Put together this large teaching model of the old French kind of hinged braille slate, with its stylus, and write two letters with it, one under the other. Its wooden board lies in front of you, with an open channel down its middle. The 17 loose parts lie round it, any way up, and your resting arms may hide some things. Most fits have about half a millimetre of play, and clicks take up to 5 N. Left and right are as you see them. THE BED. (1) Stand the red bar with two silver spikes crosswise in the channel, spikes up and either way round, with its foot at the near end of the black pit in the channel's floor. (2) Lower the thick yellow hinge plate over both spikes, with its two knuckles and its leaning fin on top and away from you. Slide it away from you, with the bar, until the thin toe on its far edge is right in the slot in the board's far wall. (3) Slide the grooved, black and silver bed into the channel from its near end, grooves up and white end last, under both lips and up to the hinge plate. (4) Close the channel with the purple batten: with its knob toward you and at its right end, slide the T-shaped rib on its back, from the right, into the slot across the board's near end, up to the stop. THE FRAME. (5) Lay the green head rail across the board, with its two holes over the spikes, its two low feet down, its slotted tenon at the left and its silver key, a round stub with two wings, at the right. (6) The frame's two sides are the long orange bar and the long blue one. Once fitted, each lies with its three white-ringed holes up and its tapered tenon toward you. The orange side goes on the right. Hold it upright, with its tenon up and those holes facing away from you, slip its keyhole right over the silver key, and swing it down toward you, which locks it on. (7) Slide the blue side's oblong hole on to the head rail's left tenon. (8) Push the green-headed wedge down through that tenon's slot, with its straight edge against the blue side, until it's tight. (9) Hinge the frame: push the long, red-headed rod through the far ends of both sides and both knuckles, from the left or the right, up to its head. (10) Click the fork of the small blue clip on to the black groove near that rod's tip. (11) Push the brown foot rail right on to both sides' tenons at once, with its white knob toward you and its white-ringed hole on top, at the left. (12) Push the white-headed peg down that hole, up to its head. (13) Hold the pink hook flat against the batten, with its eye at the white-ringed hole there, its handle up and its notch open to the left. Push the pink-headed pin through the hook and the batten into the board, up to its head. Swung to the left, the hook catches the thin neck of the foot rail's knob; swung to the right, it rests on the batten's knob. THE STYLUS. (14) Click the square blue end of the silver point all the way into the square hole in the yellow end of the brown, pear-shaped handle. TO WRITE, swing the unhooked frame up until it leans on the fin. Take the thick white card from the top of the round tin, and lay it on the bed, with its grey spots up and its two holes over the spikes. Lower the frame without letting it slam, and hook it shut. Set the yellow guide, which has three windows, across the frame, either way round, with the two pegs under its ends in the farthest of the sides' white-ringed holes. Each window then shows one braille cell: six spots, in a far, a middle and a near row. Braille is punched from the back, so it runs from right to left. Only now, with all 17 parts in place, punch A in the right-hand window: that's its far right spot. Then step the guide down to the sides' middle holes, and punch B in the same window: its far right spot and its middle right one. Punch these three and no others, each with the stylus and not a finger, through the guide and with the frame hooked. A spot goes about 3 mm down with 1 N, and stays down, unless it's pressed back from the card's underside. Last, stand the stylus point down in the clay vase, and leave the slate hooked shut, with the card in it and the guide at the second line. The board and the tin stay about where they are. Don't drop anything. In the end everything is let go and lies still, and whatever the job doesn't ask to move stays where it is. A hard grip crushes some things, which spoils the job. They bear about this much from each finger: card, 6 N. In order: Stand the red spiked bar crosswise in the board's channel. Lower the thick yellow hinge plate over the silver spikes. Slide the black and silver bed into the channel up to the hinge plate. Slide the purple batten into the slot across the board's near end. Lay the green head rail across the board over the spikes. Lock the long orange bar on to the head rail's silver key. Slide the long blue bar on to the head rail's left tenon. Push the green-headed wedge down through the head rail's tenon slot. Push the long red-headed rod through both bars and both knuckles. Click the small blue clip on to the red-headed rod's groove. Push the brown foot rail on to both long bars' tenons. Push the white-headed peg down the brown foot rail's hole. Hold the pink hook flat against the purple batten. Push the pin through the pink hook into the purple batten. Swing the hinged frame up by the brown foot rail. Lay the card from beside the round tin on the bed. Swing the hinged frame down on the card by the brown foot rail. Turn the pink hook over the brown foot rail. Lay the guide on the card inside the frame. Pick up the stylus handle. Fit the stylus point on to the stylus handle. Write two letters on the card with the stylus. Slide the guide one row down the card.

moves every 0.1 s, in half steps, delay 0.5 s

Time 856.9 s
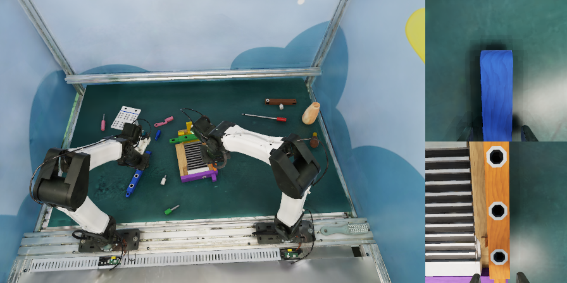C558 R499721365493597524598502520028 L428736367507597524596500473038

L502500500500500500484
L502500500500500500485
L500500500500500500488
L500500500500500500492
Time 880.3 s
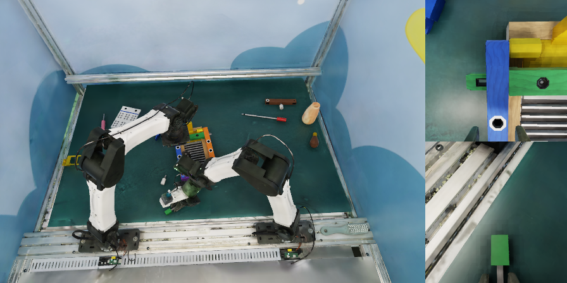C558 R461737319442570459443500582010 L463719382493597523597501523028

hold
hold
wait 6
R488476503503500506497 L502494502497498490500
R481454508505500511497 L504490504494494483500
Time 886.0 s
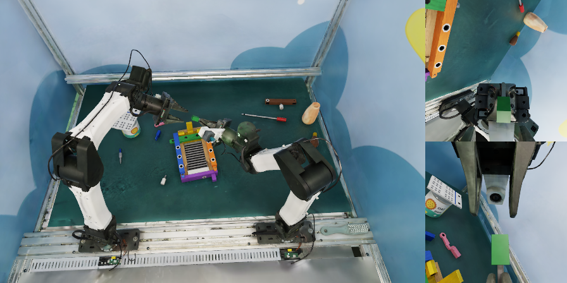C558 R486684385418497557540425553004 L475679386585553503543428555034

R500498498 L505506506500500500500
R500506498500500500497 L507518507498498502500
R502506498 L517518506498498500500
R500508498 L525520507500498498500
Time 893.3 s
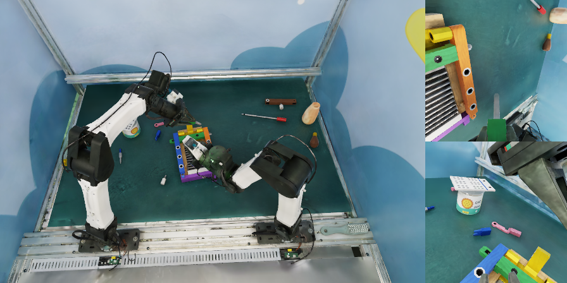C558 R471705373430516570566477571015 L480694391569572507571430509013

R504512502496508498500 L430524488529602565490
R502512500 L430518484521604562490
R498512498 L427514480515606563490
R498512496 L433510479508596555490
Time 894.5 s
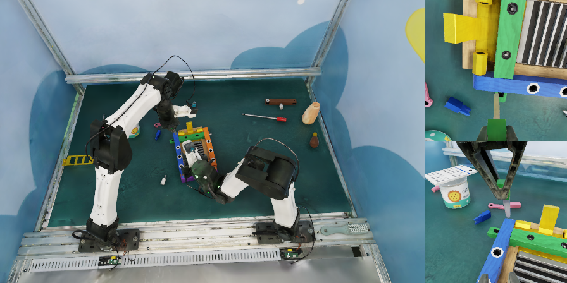C558 R470713371447522582584502554015 L459708392505600502532500405013

R496500498 L492504487495504507490
R496498500 L493498489496504504490
R496496500 L495496491496504504490
R496496500 L495496489496504504490
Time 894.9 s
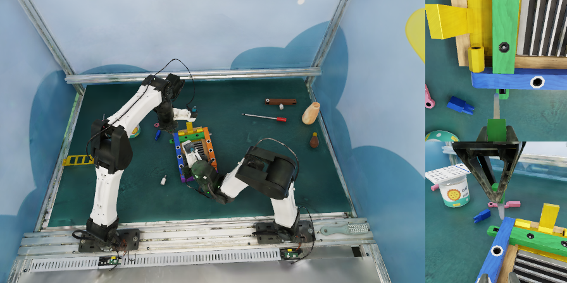C558 R470714370447523582584501554015 L458710391502600502525501403013

R496496502 L495496489496504504490
R496496500 L495496491496504504490
R496496500 L495496491496504504490
R496496500 L495496489496504504490
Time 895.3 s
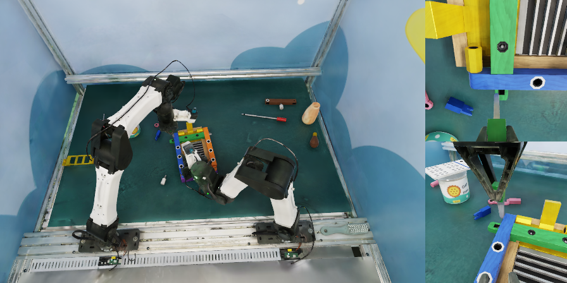C558 R470715370447524581584501554015 L458711391501600501525501403013

R496496502 L495496491496504504490
R496496502 L495496491496504504490
R496496502 L495496489496504504490
R496496502 L495496491496504504490
R496496502 L495496489496504504490
R496496500 L495496491496504504490
L495496491496504504490
L495496489496504504490
L495496491496504504490
L495496489496504504490
L495496491496504504490
L495496491496504504490
L495496489496504504490
L495496489496504504490
L495496489496504504490
L495496491496504504490
L493496491496504504490
L495496491498504504490
L495498494498502502490
L496502496498498500490
L493504491498500502490
L492506485
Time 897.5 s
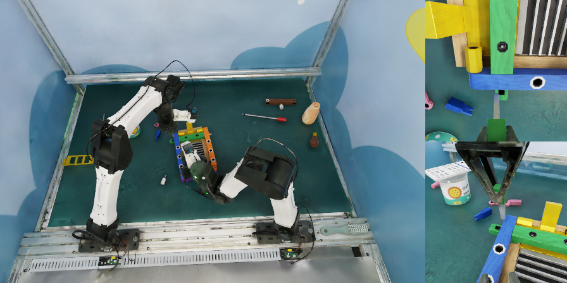C558 R469714370447524582584501554015 L458711391501600501525501403013

L494506485
L495498489
L497490494
L497486494
L498480496
L497480494
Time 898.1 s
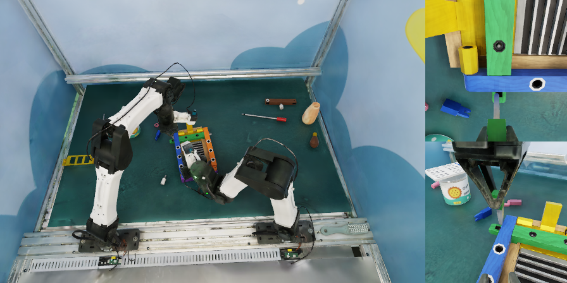C558 R469714370447524582584501554015 L457714390500600499524499403013

L497478494
L497476494
L497476494
L497476494
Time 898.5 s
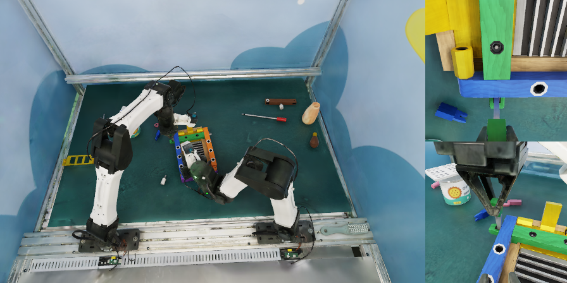C558 R469714370447524582584501554015 L457716389500600499524499403013

L497476494
L497476494
L497476494
L497476494
L497476494
L497476494
L497476494
L497476494
L498478496
L498486496
L498494496
L497498494
L497498494
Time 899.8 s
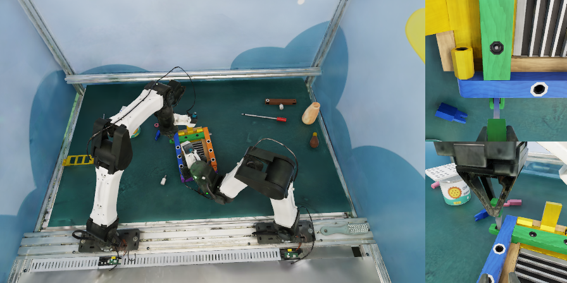C558 R469714370447524582584501554015 L457716389500600499524499403013

L497498494
L498498496
L498498496
L498498496
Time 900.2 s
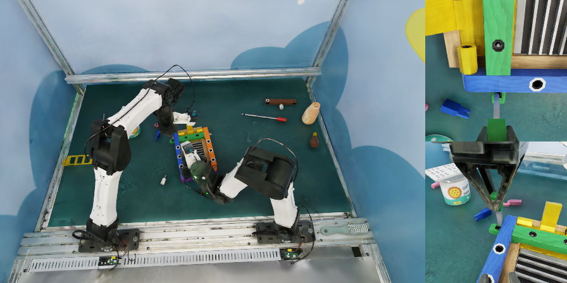C558 R469714370447524582584501554015 L457714389500600501524501403013

L498498496
L498498496
L498500496
L498500496
L498504498
L500506500
L498508500
L500508502
L500508504
L500508504
L500508504
L500506504
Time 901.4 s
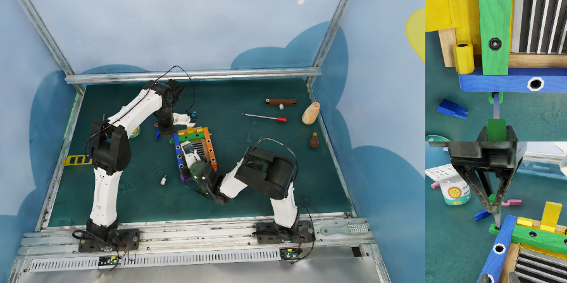C558 R469714370447524582584501554015 L457715389500600500524500403013

L500508504
L500508504
L500508504
L500508504
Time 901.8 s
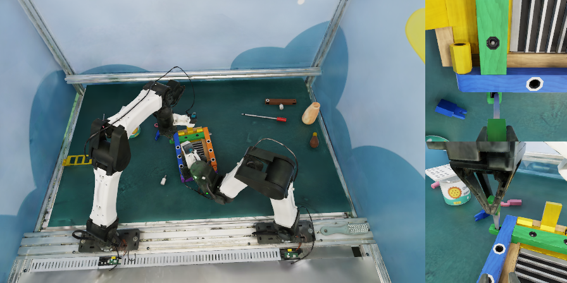C558 R469714370447524582584501554015 L457715388500600500524500403013

L500508504
L500506504
L500506504
L500506504
L500506504
L500506504
L500506504
L500506504
L500506504
L500506504
L502506502
L502506502
L502506502
L502506504
L502506502
L500506504
L501494508502500500490
L503484512504500498490
L503478510
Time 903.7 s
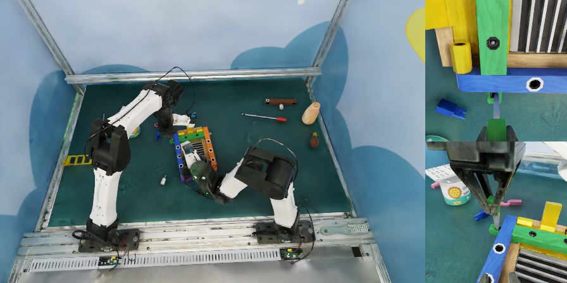C558 R469714370447524582584501554015 L457715388500600500524500403013

L503474510
L503474506
L502476502502500498490
L500490498
L497500492496500500490
L497506488
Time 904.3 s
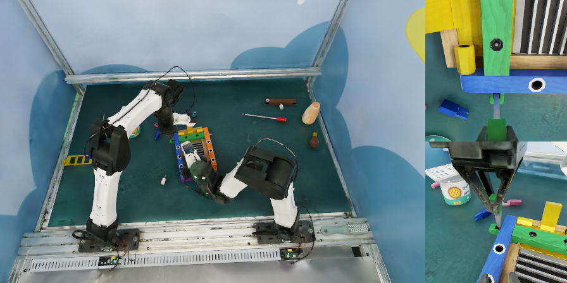C558 R469714370447524582584501554015 L457714389500600502524501403013

L496506486494500503490
L494504487494500503490
L497500488
L495500491
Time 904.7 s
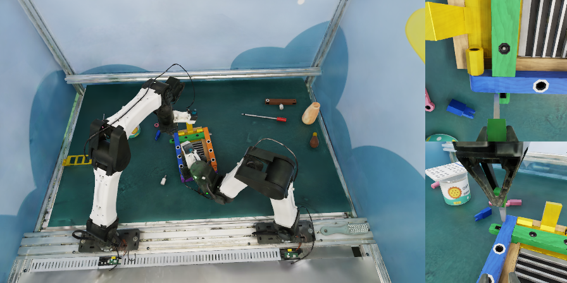C558 R469714370447524582584501554015 L458713391502600504524504403013

L495500489
L495498489
L497498488
L497498488
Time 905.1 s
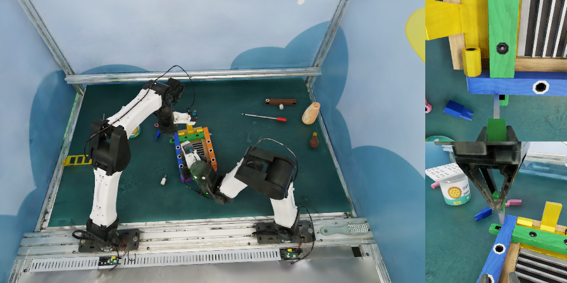C558 R469714370447524582584501554015 L458714390501600503524503403013

L497498488
L495498489
L495498489
L495498491
L495498491
L495498491
L497498488
L497498488
L497498490
L495498492
L497498492
L497498492
L497498492
L497498492
L497498492
L497498492
L497498492
L497498492
L497498492
L497498492
L497500492
L499500494
L497500490496502500490
L495500489494502503490
L495500489494502503490
L495500489494502501490
L495500489494502501490
L495500489494500501490
L499500488494502501490
L499500488494502501490
L497500488494500501490
L497500488494500501490
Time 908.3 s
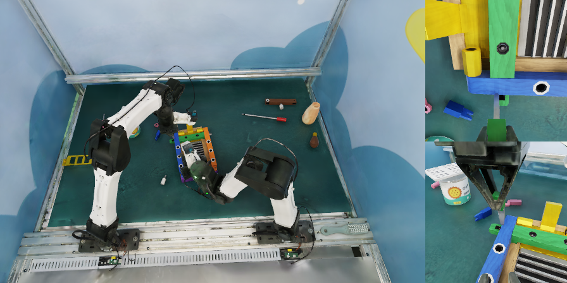C558 R469714370447524582584501554015 L457714390501600503524503403013

L497500488494500501490
L497500488494500501490
L497500488494500501490
L499500488494500501490
L499500488
L499500490
L499500492
L499500492
L499500494
L504500504
L507500509
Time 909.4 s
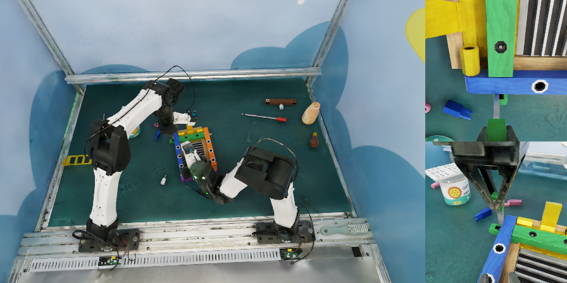C558 R469714370447524582584501554015 L457714390501600503524502403013

L510500513506500495490
L510500515506500495490
L510500515506500495490
L510500515506500495490
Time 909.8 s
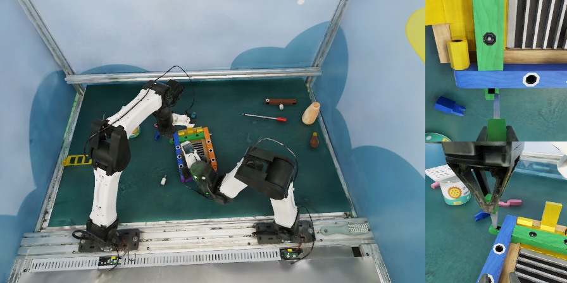C558 R469714370447524582584501554015 L456714387499600499524499403013

L510500515506500495490
L510500517508500495490
L505500511504500498490
L501500508
L500500504502500500490
L503500510
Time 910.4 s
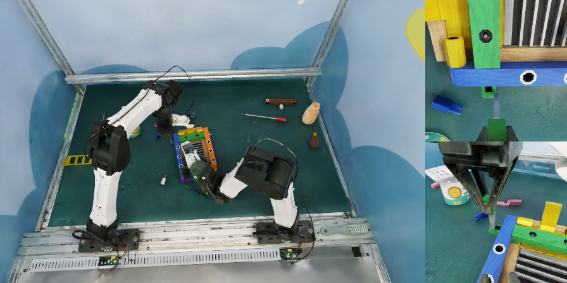C558 R469714370447524582584501554015 L456714387498600498524498403013

L506500515506500497490
L508500519508500497490
L511500523510500497490
L511500523510500497490
L511500523510500497490
L510500521510500497490
L508500521508500497490
L508500517508500497490
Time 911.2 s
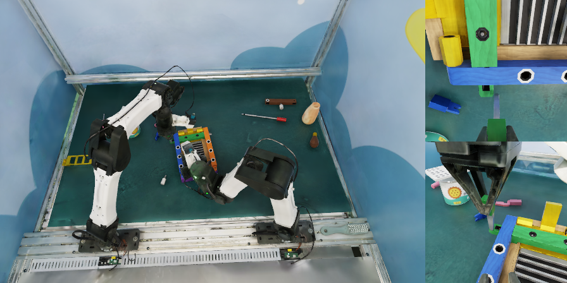C558 R469714370447524582584501554015 L456714386498600497524497403013

L506500515506500497490
L506500515
L506500513
L508500513
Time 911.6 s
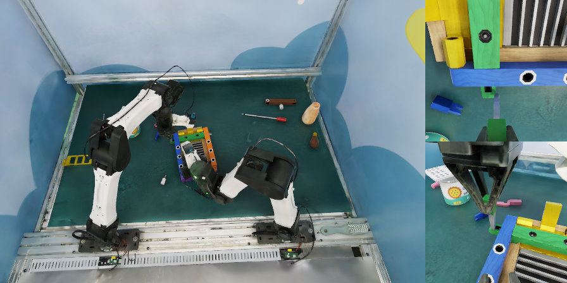C558 R469714370447524582584501554015 L456714387499600498524498403013

L508500513
L506500513
L506500513
L506500513
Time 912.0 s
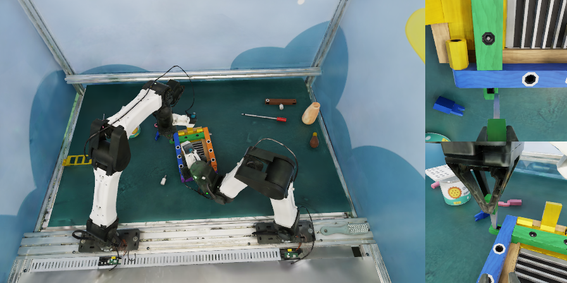C558 R469714370447524582584501554015 L456714387499600499524499403013

L508500513
L508500513
L505500511
L505500511
L505500509
L505500509
L505500509
L505500509
L505500509
L505500509
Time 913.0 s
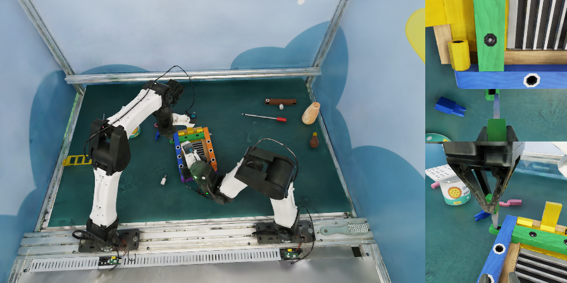C558 R469714370447524582584501554015 L456714388499600499524499403013

L503500510
L503500506
L502502504
L500504502
L500504502
hold
L498502500
L500504502
L502504502
L502504502
L500504502
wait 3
L500504502
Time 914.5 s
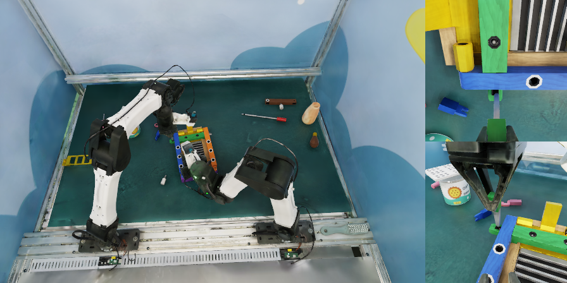C558 R469714370447524582584501554015 L457714389500600500524500403013

L500508502
L502508502
L502510502
L500510500
L500510498
L498510498
L498510496
L498510496
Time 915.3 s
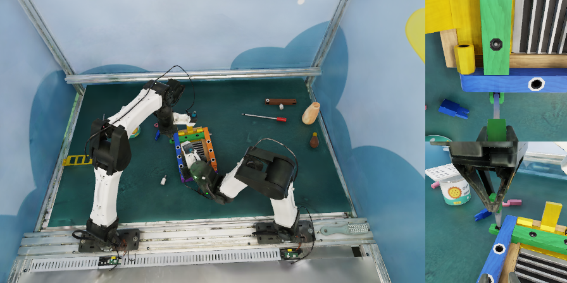C558 R469714370447524582584501554015 L457715389500600501524501403013

L500510496
L500510496
L498510496
L498510496
L498510496
L500510496
L498510496
L498510496
L498510496
L500510496
L500510496
L498506498
L498504498
L498504498
L500504498
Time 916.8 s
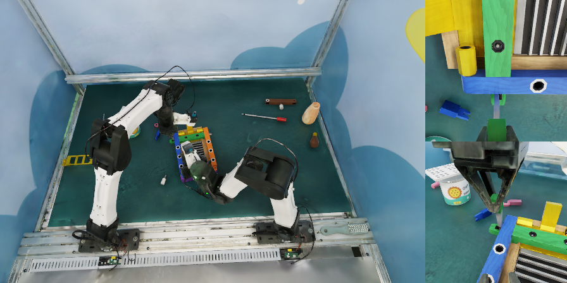C558 R469714370447524582584501554015 L457715389500600501524501403013

L500504498
L500504498
L500504498
L500504498
L498504498
L498502498
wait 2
L500508496
L498512496
L500516498
L500514500
L500514500
L500518498
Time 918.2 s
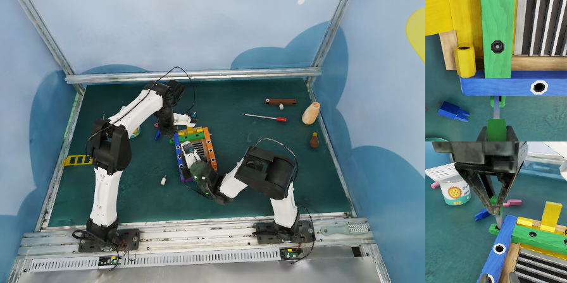C558 R469714370447524582584501554015 L457716389500600501524501403013

L502518498
L502518498
L500516498
L500520498
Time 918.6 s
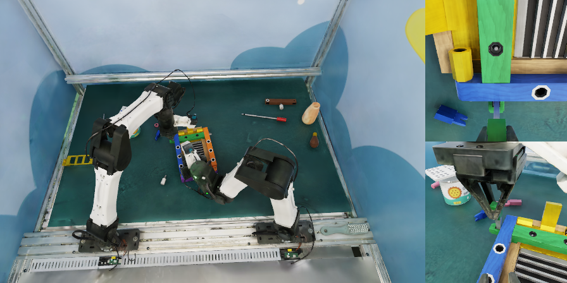C558 R469714370447524582584501554015 L457718389500600500524500403013

L500520498
L500516498
L500514500
L500514500
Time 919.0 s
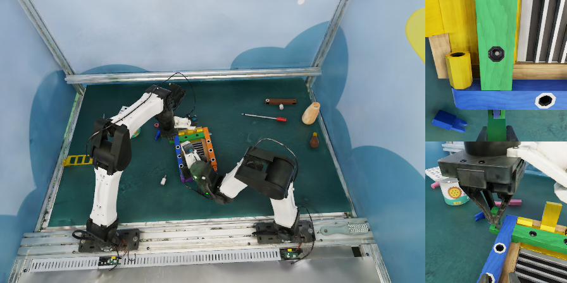C558 R469714370447524582584501554015 L457721389500600501524501403013

L500514500
L500514500
L500514500
L500514500
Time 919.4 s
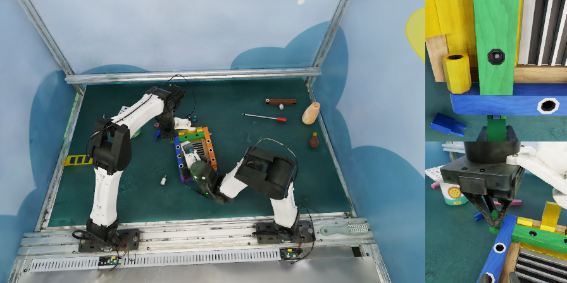C558 R469714370447524582584501554015 L457722389500600501523501403013

L500514500
L500512500
L500512500
L500514498
L500514496496502502490
L497520494494502503490
L497524492494502505490
L497530490492502505490
L497534488491502505490
L497528490492502505490
L497520494494500503490
L498516496496500502490
L498510498
L498506500498500502490
L500502502500500500490
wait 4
R514482500502500502500 L497492506502500500514
R526464499504500502500 L495482511506500499509
R558456500503500492500 L497482510506500499506
R580456497502498482500 L497480506
R604476511500494460500 L496466502
R613504518495490440500 L496452500
R608526530488482425505 L496438498502500500500
R601540535483476415505 L498428498
R599570537470464409500 L496438496
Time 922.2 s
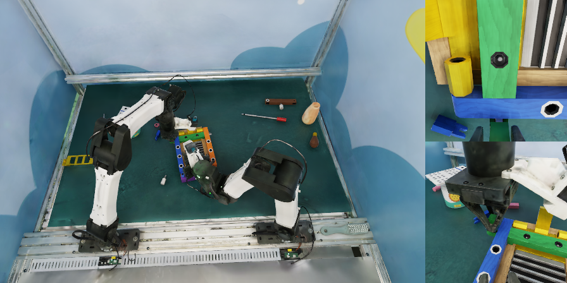C558 R473709369447523582584500554015 L457723390500600502523502403021

R597584538459456406500 L493456495
R607590536449446417500 L493464495
R612592530439438426500 L496466496
R616586527434432449500 L496466500
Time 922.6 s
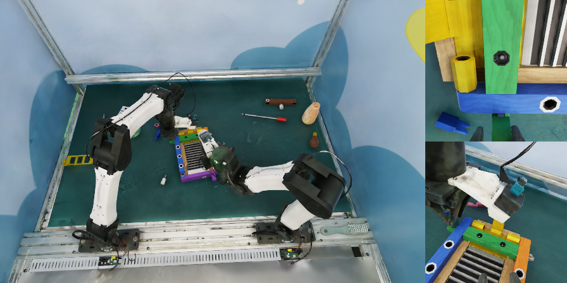C558 R491702376453532582582481554018 L458720391501600502523502403021

R611576520430430468500 L498466500
R603556519437432493505 L498466500
R593542518445438512505 L498466500
R582528515455446525500 L498466500
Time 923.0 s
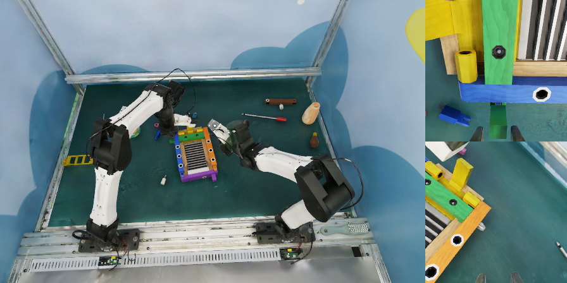C558 R509710389464561570563460567019 L457717390500600501523501403021

R574518518462454534500 L498466500
R563510521470464538500 L498466500
R557508522474470539500 L498468502
R546508519478478539500 L498472502
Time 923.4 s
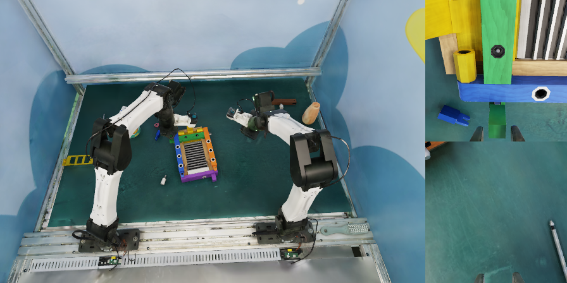C558 R531718403464583543539472588022 L457717390500600501523501403021

R540510520480482536500 L498476500
R530514515481488532500 L498480500
R524516513481490530500 L498480502
R513518505479494527500 L498480502
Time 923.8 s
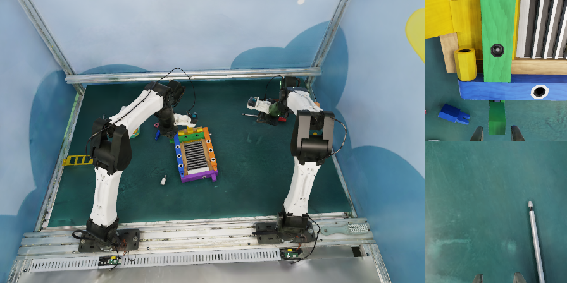C558 R548721416451583527526485595024 L457716390500600501523501403021

R506518499479494525500 L498480502
R496522478474496523500 L498480502
R490524465472498521500 L498480502
R487520453472500519500 L498480502
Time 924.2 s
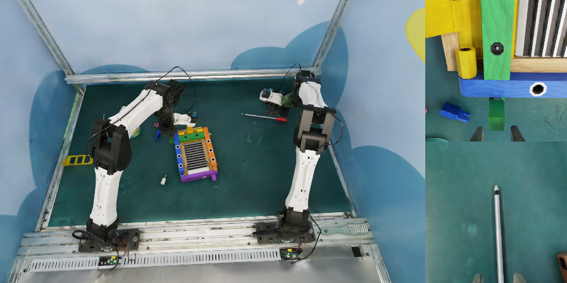C558 R558723428442578524521486597024 L457716390500600501523501403021

R487510459476500519500 L498480502
R490504465482500516500 L498482502
R490504467482502516500 L498486502
R490506467482502516500 L498492502
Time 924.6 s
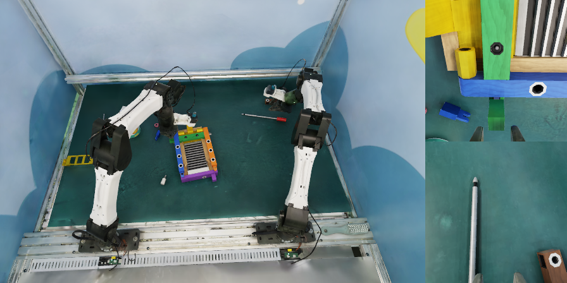C558 R561726435439576522519487597024 L457716390500600501523501403021

R490506467482502516500
R490506469482502516500
R490506467482502516500
R490506469482502516500
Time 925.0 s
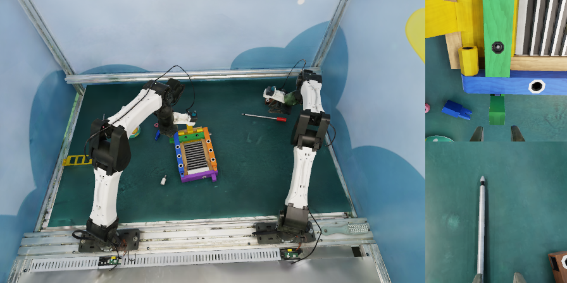C558 R561727433438576519519491598024 L457714390501600503523502403021

R490506467482502516500
R490506469482502516500
R490506469482502516500
R490506467482502516500
R490506469482502516500
R490506469482502516500
R490506469482502516500
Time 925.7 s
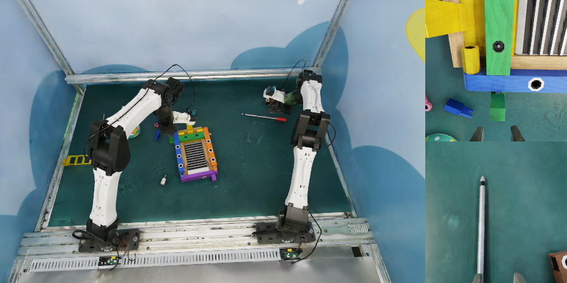C558 R561727433438576519519491598024 L457713390501600503523503403021

R490506469484502516500
R490506469484502516500
R493506471483502514500
R493502475485502512500
R493500475485502512500
R493502477487502511500
R493502477487500511500
R495502476487500510500
R495502476487502510500
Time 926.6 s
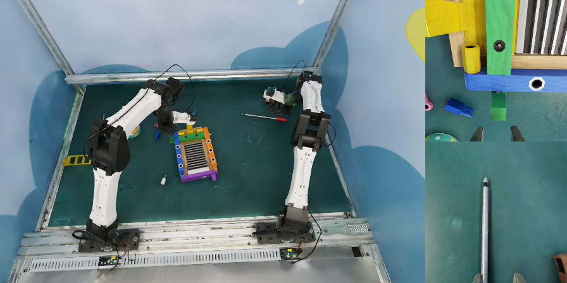C558 R561727432436575518519493598024 L457713390501600503523503403021

R496502478487502510500
R496504478487502510500
R494502487492500505500
R493500495496500502500
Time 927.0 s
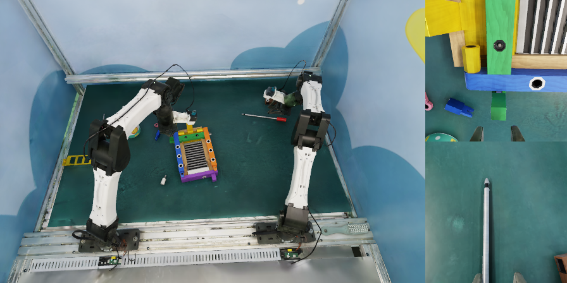C558 R560727432436574517519493598024 L457713390501600503523503403021

R494500501500498500500
R497500494496500502500
R501502488492502505500
R500506478489502507500
R495508474487500508500
R495508470483500510500
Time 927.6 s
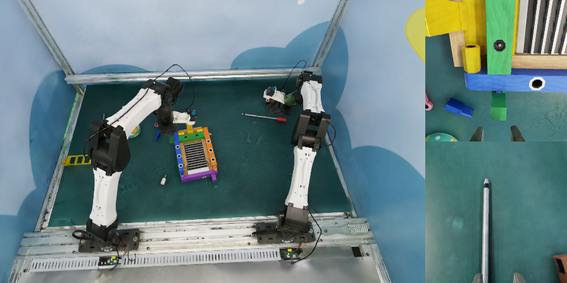C558 R561727433436574518519493598024 L457713390501600503523503403021

R492504469483502512500
R493504471483502510500
R495504470483502510500
R495502474485502510500
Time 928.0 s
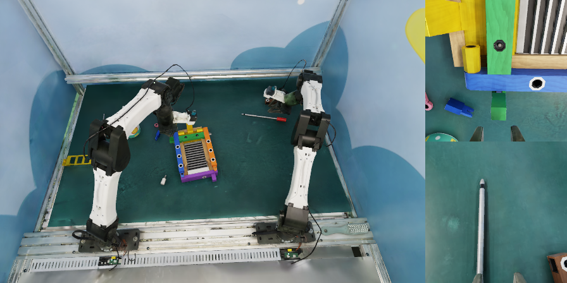C558 R561727433436574519519491598024 L457713390501600503523503403021

R495502474487502510500
R495500476487502510500
R495502476487502510500
R496498478489502509500
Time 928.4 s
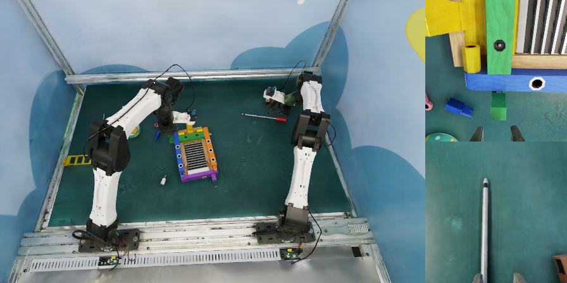C558 R560727433436574518519493598024 L457713390501600503523503403021

R496498478489502509500
R496498478489502509500
R496498478489502509500
R496498478489502509500
